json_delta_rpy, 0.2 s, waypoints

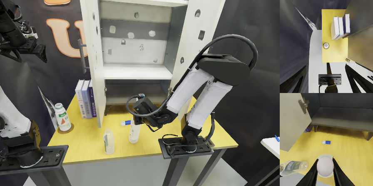R 199 -107 221, 80 25 -54, 26 -96 -6, 31. L 272 357 494, 45 -2 -89, 0 -100 2, 92. Camera -320 -18 683, 84 -15 -52, -14 -99 7

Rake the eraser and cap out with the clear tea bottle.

{"right": {"position": {"x": -1.8, "y": -10.9, "z": -11.3}, "rotation": {"roll": -3.9, "pitch": -0.3, "yaw": -0.2}, "grip": 0.00}, "left": {"position": {"x": 0.1, "y": 0.0, "z": 0.1}}}
